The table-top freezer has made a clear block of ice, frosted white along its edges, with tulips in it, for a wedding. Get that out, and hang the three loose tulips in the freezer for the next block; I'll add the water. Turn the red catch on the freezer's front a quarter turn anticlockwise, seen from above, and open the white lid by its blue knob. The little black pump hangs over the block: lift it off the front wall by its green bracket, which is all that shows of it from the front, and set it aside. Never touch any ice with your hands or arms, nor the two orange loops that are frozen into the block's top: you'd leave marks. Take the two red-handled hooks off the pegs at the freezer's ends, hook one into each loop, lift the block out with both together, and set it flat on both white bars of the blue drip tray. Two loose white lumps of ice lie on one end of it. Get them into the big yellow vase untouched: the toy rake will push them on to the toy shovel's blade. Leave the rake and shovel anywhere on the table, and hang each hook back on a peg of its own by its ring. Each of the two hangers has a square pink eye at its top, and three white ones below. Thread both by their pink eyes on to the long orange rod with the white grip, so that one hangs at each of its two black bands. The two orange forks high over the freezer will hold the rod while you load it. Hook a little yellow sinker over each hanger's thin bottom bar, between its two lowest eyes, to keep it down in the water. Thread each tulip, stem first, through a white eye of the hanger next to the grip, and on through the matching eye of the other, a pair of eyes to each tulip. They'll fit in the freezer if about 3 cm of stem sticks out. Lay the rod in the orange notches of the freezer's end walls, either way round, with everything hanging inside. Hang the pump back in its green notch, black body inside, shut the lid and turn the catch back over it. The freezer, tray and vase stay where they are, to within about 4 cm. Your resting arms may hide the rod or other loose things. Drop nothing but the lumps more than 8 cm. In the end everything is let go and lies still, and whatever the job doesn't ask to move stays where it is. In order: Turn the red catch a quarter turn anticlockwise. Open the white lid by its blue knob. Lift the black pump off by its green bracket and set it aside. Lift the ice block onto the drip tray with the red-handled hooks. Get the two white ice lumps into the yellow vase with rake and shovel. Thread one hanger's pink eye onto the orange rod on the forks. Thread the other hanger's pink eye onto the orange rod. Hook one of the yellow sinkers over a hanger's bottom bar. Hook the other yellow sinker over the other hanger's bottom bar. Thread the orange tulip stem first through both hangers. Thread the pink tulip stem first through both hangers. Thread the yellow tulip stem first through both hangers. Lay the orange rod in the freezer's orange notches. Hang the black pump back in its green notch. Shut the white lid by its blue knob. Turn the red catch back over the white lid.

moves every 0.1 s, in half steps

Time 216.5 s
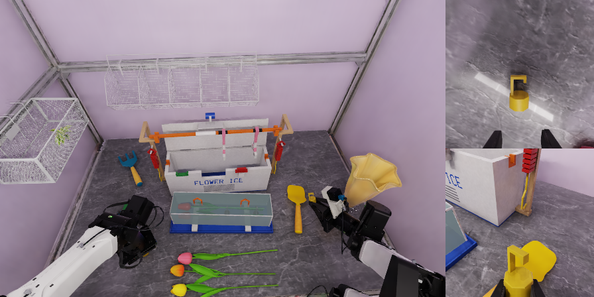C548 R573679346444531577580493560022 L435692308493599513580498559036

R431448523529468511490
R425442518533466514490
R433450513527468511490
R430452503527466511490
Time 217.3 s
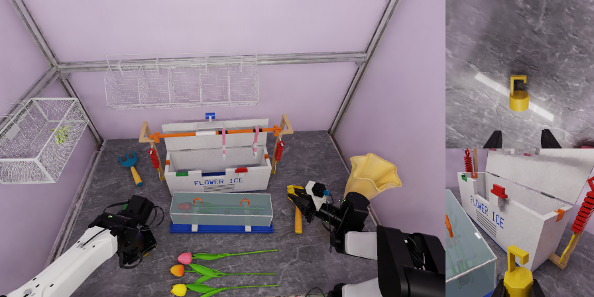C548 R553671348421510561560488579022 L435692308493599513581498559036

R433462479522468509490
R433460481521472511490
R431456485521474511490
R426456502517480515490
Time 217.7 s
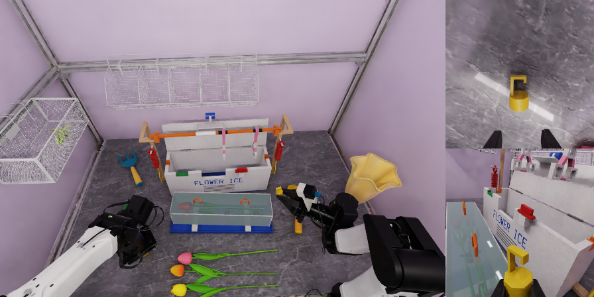C548 R542668345413502549548485587022 L435692308493599513581498559036

R431450523513490517490
R443440553511508521490
R454436576507522522490
R470448571503526520490
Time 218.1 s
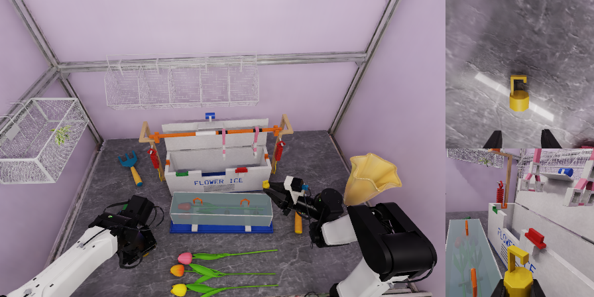C548 R532662350412494547547487587022 L435692308493599513581498559036

R478452579497532520490
R478454585493536522490
R478460579493532520490
R478468575491530520490
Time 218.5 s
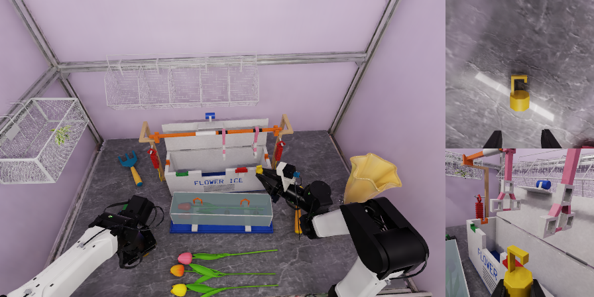C548 R527656360419489557558492581022 L435692307493599513581498559036

R481478569491526516490
R479480561493522514490
R479480551495516512490
R480484541498512508490
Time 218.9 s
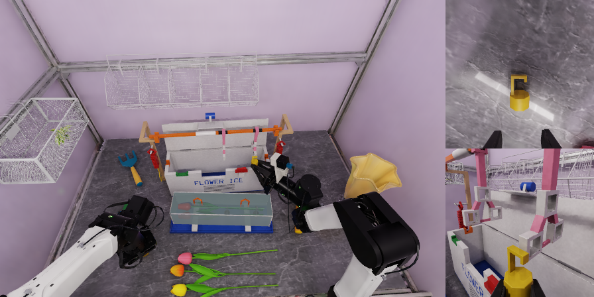C548 R524655367424488564565498576022 L435692307493599513581498559036

R480486535500510506490
R481486529502508506490
R483486525502506506490
R483486523502504504490
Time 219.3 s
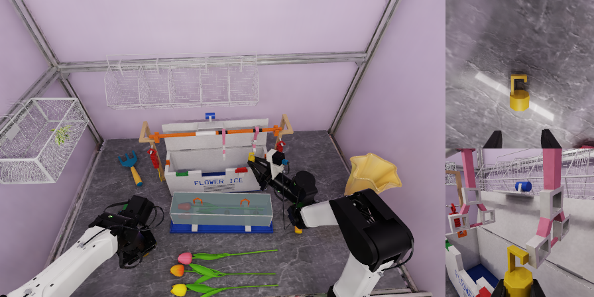C548 R522655371426488566567499574022 L435692307493599513581498559036

R483482523504504504490
R481482523504502504490
R483486519504502504490
R487488513
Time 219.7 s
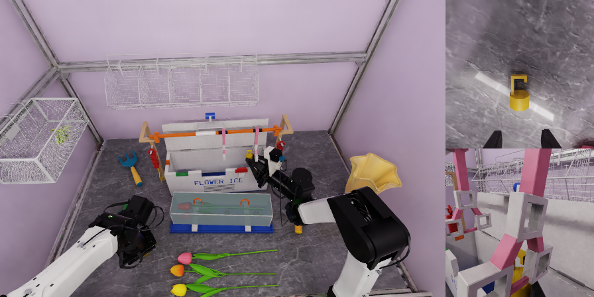C548 R520654373426488567567500574022 L435692307493599513581498559036

R492488510504502504490
R492486508504502504490
R492486508506502504490
R492486508506502504490
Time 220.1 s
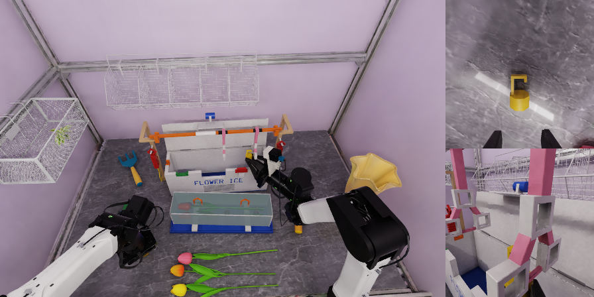C548 R520654373427488567567500574022 L435692307493599513581498559036

R494486506506502504490
R498484504506502504490
R500484502
R500488500
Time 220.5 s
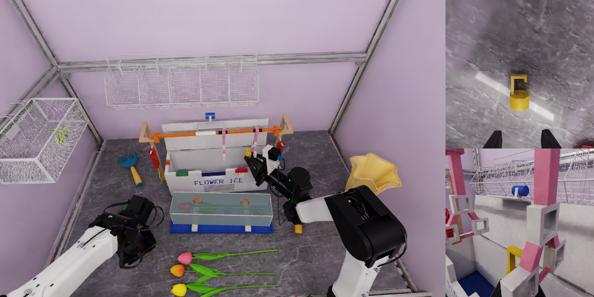C548 R519653374427486567568500573022 L435692307493599513581498559036

R500494498
hold
hold
R500504500
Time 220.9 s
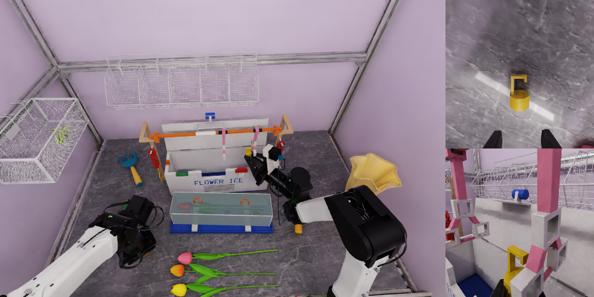C548 R519652374428485567568499573022 L435692307493599513581498559036

R500504500
hold
R500504500
hold
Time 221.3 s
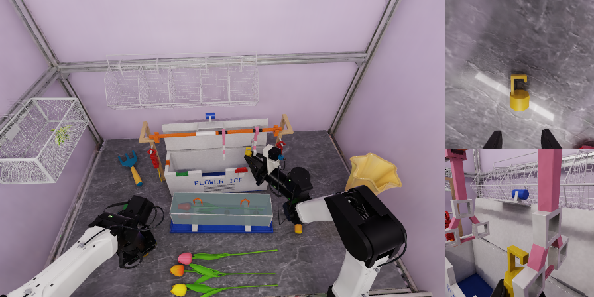C548 R519652374428485567568499573022 L435692307493599513581498559036

hold
hold
hold
hold
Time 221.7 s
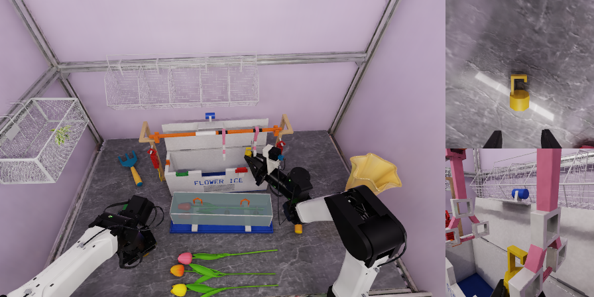C548 R519652374428485567568499573022 L435692307493599513581498559036

hold
hold
hold
hold
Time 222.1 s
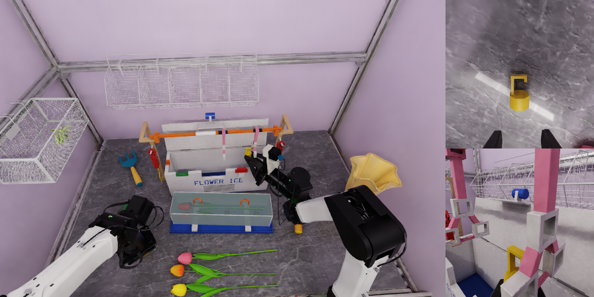C548 R519652374428485567568499573022 L435692307493599513581498559036

hold
hold
hold
hold
